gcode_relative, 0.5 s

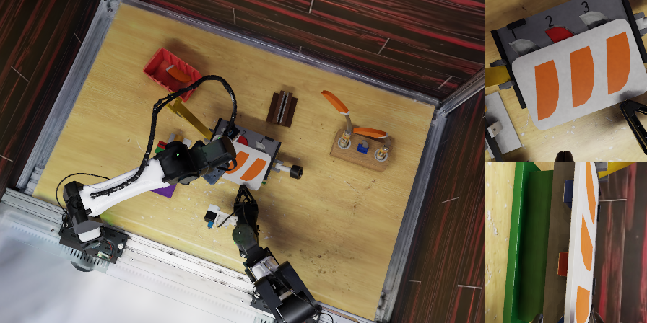R 266 -76 89, 86 41 -29, 30 6 95, 31. L 301 13 229, 35 -14 -93, -40 -92 -1, 0. Camera 69 -144 1469, 20 7 -98, 33 -94 0

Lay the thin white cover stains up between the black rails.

T1 G91 G1 X-12.8 Y-5.8 Z3.3 A0.1 B0.1 C0.0 S32.4
